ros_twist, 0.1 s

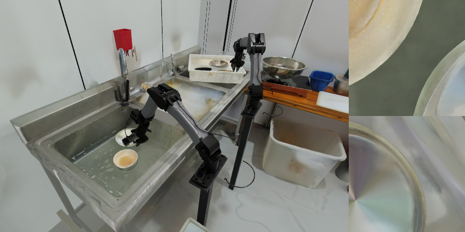R 269 -694 164, 10 -29 -95, -99 8 -13, 23. L 513 262 -82, 37 13 -92, 92 -18 34, 21. Camera -193 848 707, 48 -68 -55, -82 -58 0

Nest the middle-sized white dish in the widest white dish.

right_twist: {linear: {x: 0.000, y: 0.000, z: 0.000}, angular: {x: 0.00, y: 0.00, z: 0.00}}
right_gripper: {position: 0.024}
left_twist: {linear: {x: -0.002, y: -0.014, z: 0.000}, angular: {x: 0.00, y: 0.01, z: -0.09}}
left_gripper: {position: 0.009}
